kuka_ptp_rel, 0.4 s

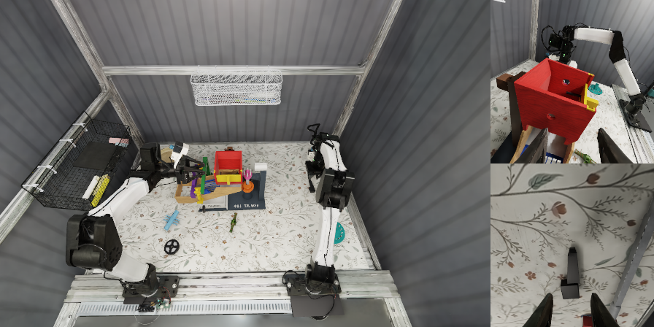R joints -13 140 130 -81 1 -13, 458 -398 62, -4 0 -100, 3 -100 0, 36. L joints -5 90 65 -5 75 14, 354 113 277, 14 -98 -13, -95 -17 26, 46. Camera -119 -55 894, 63 0 -78, -1 -100 -1

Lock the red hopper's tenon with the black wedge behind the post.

R: PTP_REL {A1 0.06, A2 -0.87, A3 -6.10, A4 5.44, A5 0.23, A6 -0.60}
R: GRIP(35.8)
